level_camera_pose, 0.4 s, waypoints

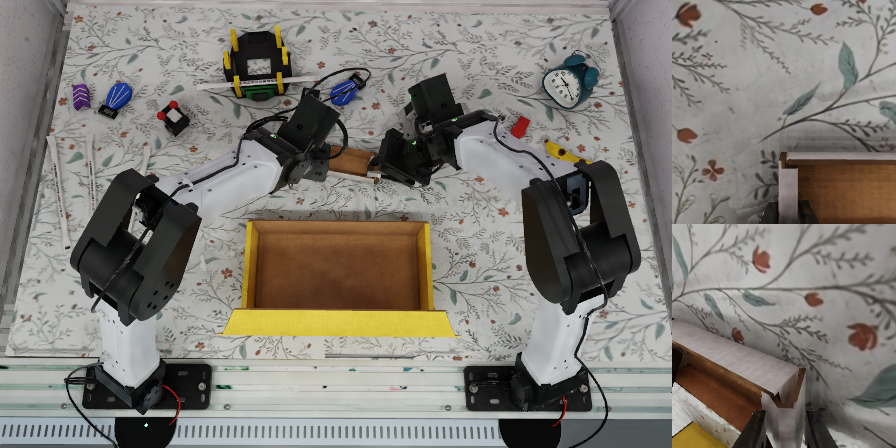R 84 846 383, -55 83 11, 80 56 -20, 25. L -49 844 410, 8 88 47, 98 2 -20, 9. Camera 867, 1 95 31, 100 -1 0
R521712346445583511580556480025 L488711352508588547598502480009

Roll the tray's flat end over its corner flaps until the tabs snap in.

R522710346464593506591536479020 L489712351509589546598502478001
